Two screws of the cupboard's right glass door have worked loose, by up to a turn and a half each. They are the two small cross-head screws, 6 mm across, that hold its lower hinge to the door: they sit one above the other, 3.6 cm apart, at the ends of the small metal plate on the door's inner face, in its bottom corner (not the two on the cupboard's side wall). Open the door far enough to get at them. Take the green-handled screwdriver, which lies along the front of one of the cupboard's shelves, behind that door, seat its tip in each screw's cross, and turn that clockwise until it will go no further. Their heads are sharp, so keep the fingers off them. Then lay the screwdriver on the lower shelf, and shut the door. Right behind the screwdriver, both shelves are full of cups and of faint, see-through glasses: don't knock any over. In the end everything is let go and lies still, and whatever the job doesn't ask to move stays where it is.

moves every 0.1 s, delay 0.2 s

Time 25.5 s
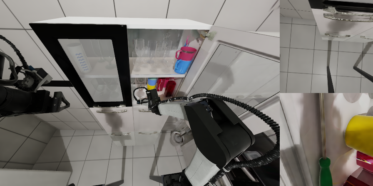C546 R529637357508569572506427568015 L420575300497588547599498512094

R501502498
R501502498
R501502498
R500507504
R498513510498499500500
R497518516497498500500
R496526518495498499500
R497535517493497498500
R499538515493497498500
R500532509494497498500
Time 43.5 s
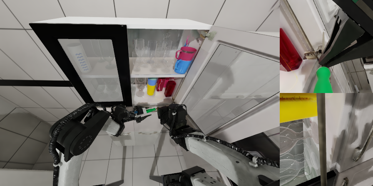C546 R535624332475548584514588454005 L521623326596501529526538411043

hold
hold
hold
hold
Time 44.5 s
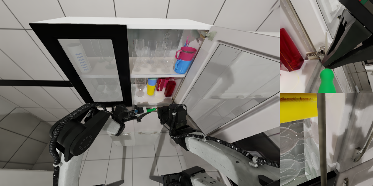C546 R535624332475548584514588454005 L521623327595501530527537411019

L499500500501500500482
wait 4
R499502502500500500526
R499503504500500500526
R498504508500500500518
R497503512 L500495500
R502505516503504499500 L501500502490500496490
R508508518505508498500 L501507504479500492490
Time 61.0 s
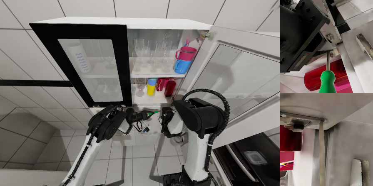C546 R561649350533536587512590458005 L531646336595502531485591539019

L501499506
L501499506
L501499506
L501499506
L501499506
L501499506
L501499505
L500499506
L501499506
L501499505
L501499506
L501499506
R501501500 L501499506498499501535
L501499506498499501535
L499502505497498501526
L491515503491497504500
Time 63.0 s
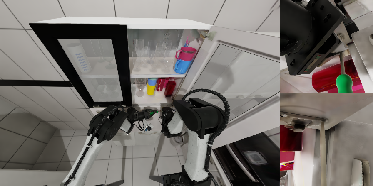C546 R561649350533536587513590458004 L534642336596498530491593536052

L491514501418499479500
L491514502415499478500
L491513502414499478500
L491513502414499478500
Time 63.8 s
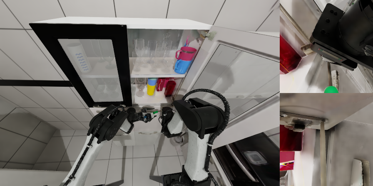C546 R561649350533536587513590458004 L534642336596498529526548417052

L491513502413499478500
L491513502414499478500
L491513502414498478500
L491513502414498478500
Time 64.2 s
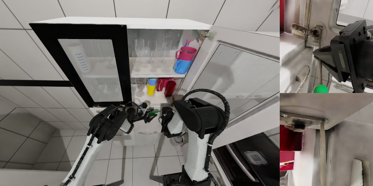C546 R561649350533536587513590458004 L534642336596498529528472408052

L491512502436498485500
L491511503458498491500
L492510503475498497500
L492510503484498500500
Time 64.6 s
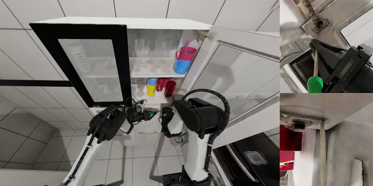C546 R561649350533536587513590458004 L534643336596499529515417447052

L491510504489498501500
L491510504491498502500
L492508503493498502500
L495505502496498502500
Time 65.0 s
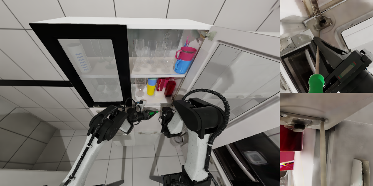C546 R561649350533536587513590458004 L533644336595500530513410459052

hold
L501497501
L501496501
L501498500
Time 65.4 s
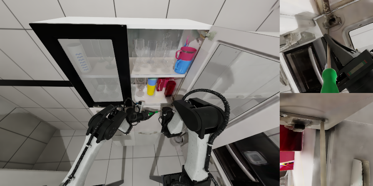C546 R561649350533536587513590458004 L531647336595504531515408464052

hold
hold
L501500499501500500460
L501500498501500500460
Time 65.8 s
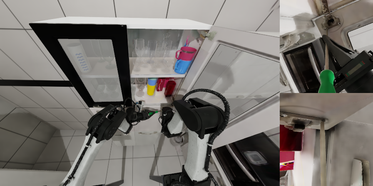C546 R561649350533536587513590458004 L531646337595503531515408464052

L501500498501500500468
L501500498501500500482
L500500499501500500482
L500500499501500500482
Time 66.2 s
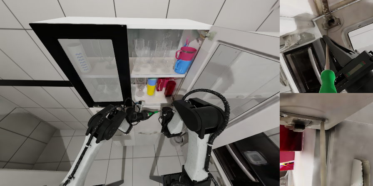C546 R561649350533536587512590458004 L531646337595504531515408464019

R500501500500500500518 L500499501503500500490
R499500500500500500518 L501499502505500501490
R500500500500500500513 L501499502522500507490
R500498501 L502499502537501512490
R500497501 L502499502550501516490
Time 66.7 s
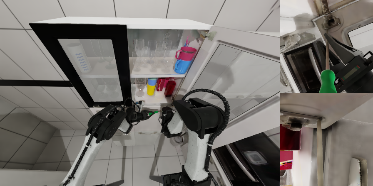C546 R561650349533538587512589457020 L531646337595504531516409462019

R500497501 L502498503556501518490
R501497501 L503498502560501519490
R501497501 L503497503562502519490
R500497501 L503497503563502519490
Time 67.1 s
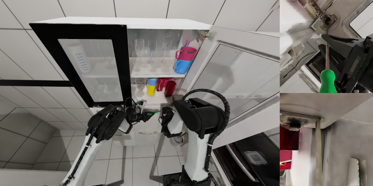C546 R561650349533538587512589457021 L531646337595504532527436428019

R500497501 L503496502563502520490
R500497501 L503496502564502520490
R500497501 L503495501564503520490
R500497501 L503495501564503520490
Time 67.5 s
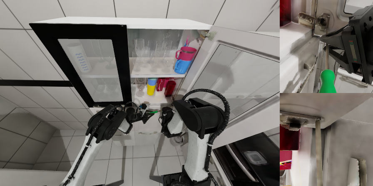C546 R561650349533538587512589457021 L531647337594505533533492406019

R500498501 L504495500563503519490
R501498501 L504495500563504519490
L504495500563504520490
L504495499563504520490
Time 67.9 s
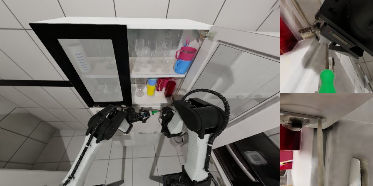C546 R561649350533537587512590457021 L531647338594505534527551419019

L504495499563505520490
L504496498563505520490
L505496498562505520490
L505497497562505520490
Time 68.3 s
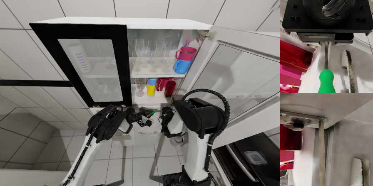C546 R561649350533537587512590458021 L531647338594505535510592462019

L505497497562505520490
L505498497545505515490
L500500500500500500490
L500500500500500500490
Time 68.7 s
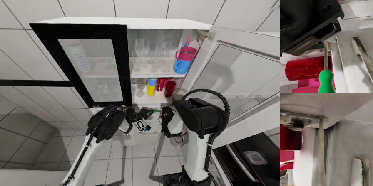C546 R561649350533537587512590458021 L531646338593504536491599512019

hold
hold
hold
R500499501500500500486 L501500499493501497490
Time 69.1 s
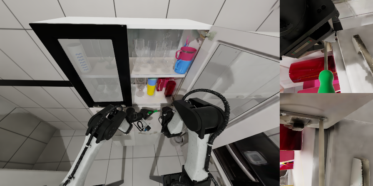C546 R561649350533537587512590458021 L531646338593504536489598516019

R500498502500500500486 L500500499486500495490
R499498501500500500494 L500500499487500495490
L500500499489500496490
R496499499 L497500498492500497490
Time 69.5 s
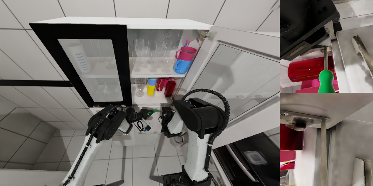C546 R561649350533536587512590458005 L531646338593504536491599513019

R494499498 L494500497494500498490
R492499497 L492500496494501498490
R490499497 L491500495495501498490
R493499497 L494500496496502498490
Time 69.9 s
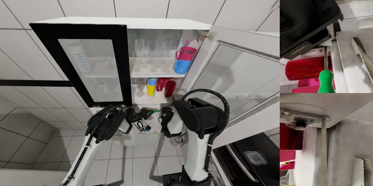C546 R561649350533536587512590458005 L530646338593505536492599508019

R496498498 L497499498497502498490
R499497498 L499499498497502498490
R499497499 L499499498497502498490
R499497499 L499499498497502498490
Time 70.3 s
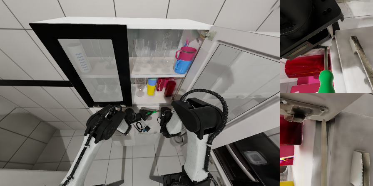C546 R559649349532537587513590458005 L529646337593505537492599507019

R499497499 L499499498497502498490
R499497499 L500498498497502498490
R499497499 L500498499498502498490
R500497500
R500497500
R500497500
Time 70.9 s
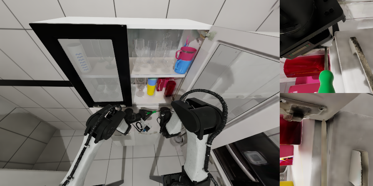C546 R558649349533537587513589457005 L528647337593505536493600504019

R500497500
hold
hold
hold
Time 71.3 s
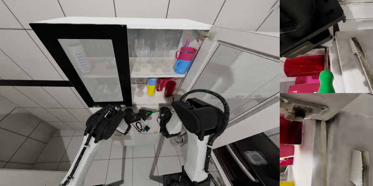C546 R558649349533537587512590457005 L528646337593505536494600504019

hold
R501500500501501500495 L501500499501501500535
R501500500501501500495 L501500499501501500535
L501500500501500500526
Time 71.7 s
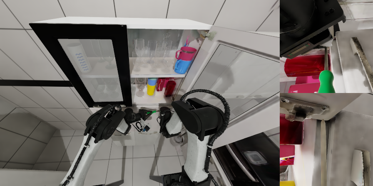C546 R558649349533537587512590457005 L528646337593504535494600504023

L500502503
L500503504
L499503504
L499504503
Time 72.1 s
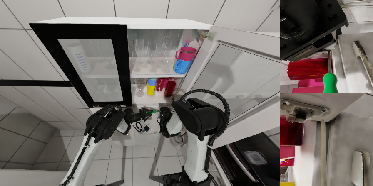C546 R559648349534537587512590457005 L528645336594503533495600506052

L499505502
L499505502
R499497500 L499501502478500493500
R499495500 L499498501456503486500
R500492500 L500494501439502479500
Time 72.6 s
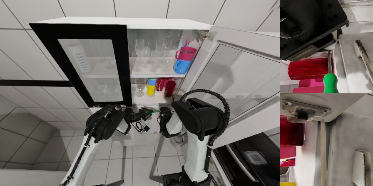C546 R559648349534536587512590458005 L529645336594503533496600504052

R501489499 L499493501429502477500
R501486499 L499491499423502475500
R501487498 L499488499421502475500
R501491497497500499496 L499483499421501474500
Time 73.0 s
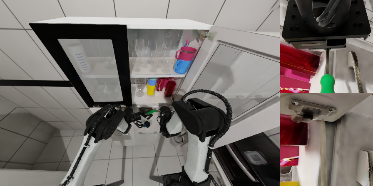C546 R558646350534535588512591460005 L529644337594502533514588455052

R502494496496500499496 L499481499421501474500
R502494496495500499496 L498482498420501474500
R502493496495500499496 L498486497419502474500
R502495496496500499496 L498490496419502474500
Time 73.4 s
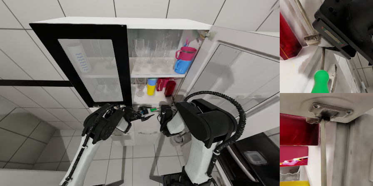C546 R558641350534533588511591461005 L529640338595502533531531410052

R502498496496500500496 L497493495419502475500
R501501496496500499496 L497495495419502475500
R501502497496500499496 L497495495419502475500
R501501497497500500496 L497496494420501474500
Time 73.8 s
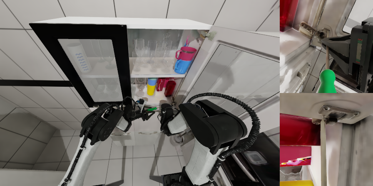C546 R558639350534534588512591460005 L529638338595502533530454416052

R501500497 L497496494420501474500
R501499498 L496495495442501482500
R501499498 L497495495464502489500
R501501499 L497495495481502494500
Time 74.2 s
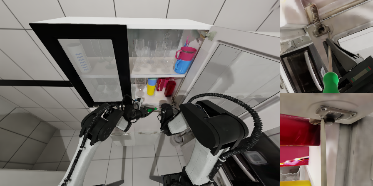C546 R558639350534535587512590459005 L529639338595502532512405472052

R501503499 L497494495490502497500
R501502499 L497494495494502499500
L497494495497502500500
L497494496
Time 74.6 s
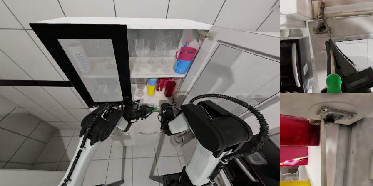C546 R558639349534536587512590458005 L529639338595502532505400493052

L498497497
L499501498
L500503498
L500502499
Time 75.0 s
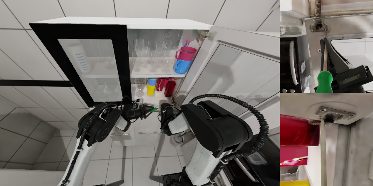C546 R558640349534537587512590458005 L528636337595502531504400495052

hold
hold
hold
hold
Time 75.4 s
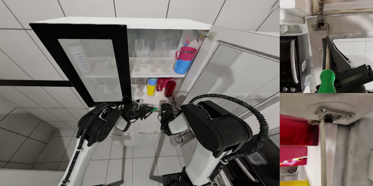C546 R558640349534537587512590457004 L528637337595503531505400496052

hold
L501500499501500500460
L501500497501500500460
L501500498501500500467
L501499498501500500482
L501499498501500499482
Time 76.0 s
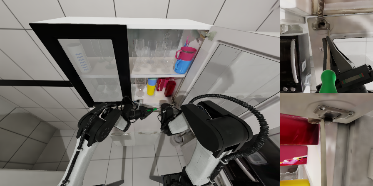C546 R558640349533537587512590457005 L528637337595504531505400496019

L501499498501500499482
L501499498
L501499498
hold
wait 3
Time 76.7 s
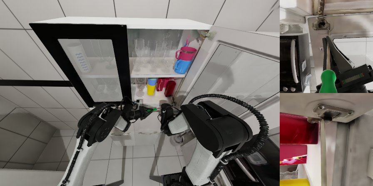C546 R558640349533537587512590457004 L528638337595504531505400496019

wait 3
R504498501500500500509 L504498500
R507498501 L507498500
R506498501 L506498500514500504490
R506500500 L505499500527500509490
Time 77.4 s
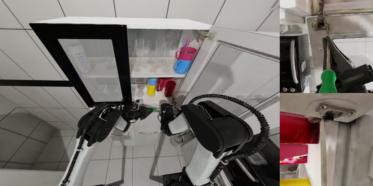C546 R558639349532537587512590458005 L528637337595503531504400496019

R506502499 L505500500539501513490
R506502499 L505501500545501516490
R505503499 L505501500535501512490
R505503499 L505501500523501508490
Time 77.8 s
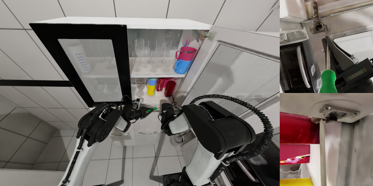C546 R558638349532536588512590459005 L528637337595502532511404474019

R505503499 L505501500513501505490
R504503498 L505501500508501503490
R504503498 L505501499505501503490
R503503498 L504501499503501502490
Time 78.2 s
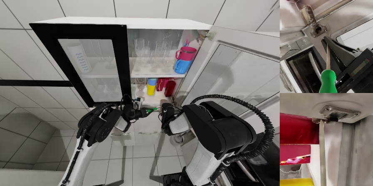C546 R558638350531536588511590459005 L528637337595502532518413454019

R503503498 L503500500
R502502499 L502500500
R501502499 L502500500
R500502499
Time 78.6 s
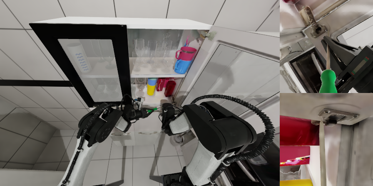C546 R559639349532536588511590458005 L529637337595503532519416450019

R500502499
R500502499
R500502499
R500502499
R499502499
